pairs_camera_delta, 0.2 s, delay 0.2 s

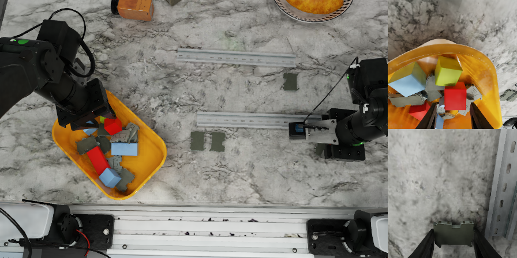R 286 35 701, -14 29 95, 5 -95 30, 46. L -197 -23 697, 30 35 89, 89 -43 -14, 41. Camera 712, -5 -30 -95

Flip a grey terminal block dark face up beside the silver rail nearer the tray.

R: position x=+0 y=-3 z=+5 rotation rx=+0.3 ry=+0.0 rz=+0.0 grip=-10 | L: position x=+6 y=+4 z=+17 rotation rx=-0.2 ry=+0.1 rz=+0.6 grip=-1
